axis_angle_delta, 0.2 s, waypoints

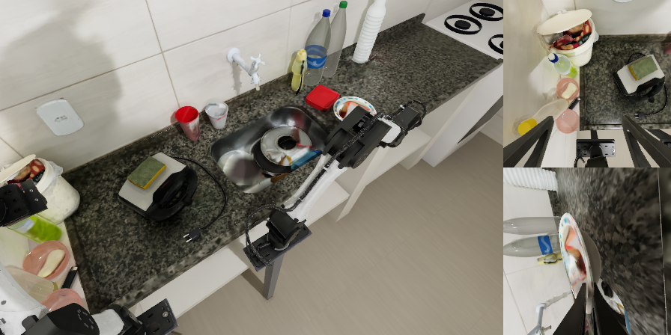R 176 -751 208, 81 -31 -50, -47 18 -86, 8. L 275 271 450, 50 -1 -86, 0 -100 1, 94. Camera -211 -8 967, 49 -30 -82, -55 -84 -1

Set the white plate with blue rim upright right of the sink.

right position: -0.6 -1.6 -3.0; rotation: -0.53 0.42 -0.74 3.9; gripper: 0.0
left position: 0.0 0.0 0.0; rotation: -0.68 0.74 -0.04 0.1; gripper: 9.4
